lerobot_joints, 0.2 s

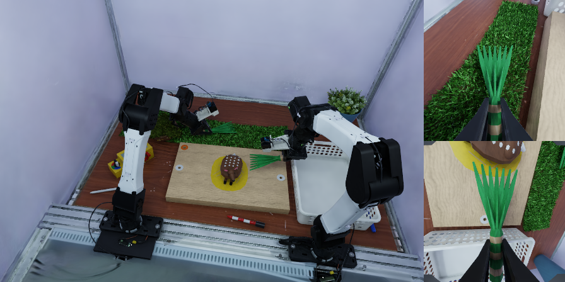R joints 22 82 66 -59 -6 -76, 265 -180 139, 19 18 -96, 97 13 22, 21. L joints -10 123 80 -19 37 45, 454 119 44, 27 -67 -69, -91 -40 3, 19. Camera -440 -13 882, 70 9 -71, 15 -99 1
{"right_j1.pos": 21.6, "right_j2.pos": 81.6, "right_j3.pos": 65.8, "right_j4.pos": -59.5, "right_j5.pos": -6.5, "right_j6.pos": -76.0, "right_grip.pos": 22, "left_j1.pos": -10.3, "left_j2.pos": 122.9, "left_j3.pos": 79.9, "left_j4.pos": -18.8, "left_j5.pos": 37.2, "left_j6.pos": 45.5, "left_grip.pos": 21}

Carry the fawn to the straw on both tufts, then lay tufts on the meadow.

{"right_j1.pos": 21.6, "right_j2.pos": 81.6, "right_j3.pos": 65.8, "right_j4.pos": -59.5, "right_j5.pos": -6.5, "right_j6.pos": -76.0, "right_grip.pos": 0, "left_j1.pos": -10.4, "left_j2.pos": 124.6, "left_j3.pos": 79.0, "left_j4.pos": -17.0, "left_j5.pos": 37.0, "left_j6.pos": 44.6, "left_grip.pos": 0}
